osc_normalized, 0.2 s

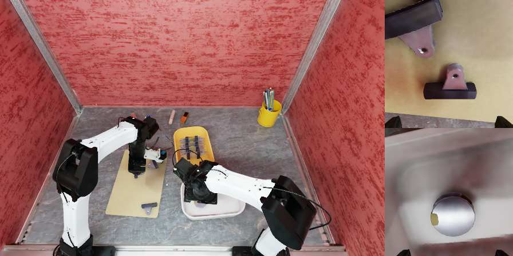R 191 -97 78, 13 -2 -99, -8 -100 0, 65. L 339 169 70, -3 20 -98, -99 -13 0, 79. Camera -128 -62 888, 63 0 -77, 0 -100 0

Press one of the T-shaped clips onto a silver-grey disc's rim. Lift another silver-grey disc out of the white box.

[0.002, -0.002, 0.002, -0.003, -0.003, -0.004, -0.45, 0.000, 0.000, 0.000, 0.000, -0.001, 0.005, -0.74]
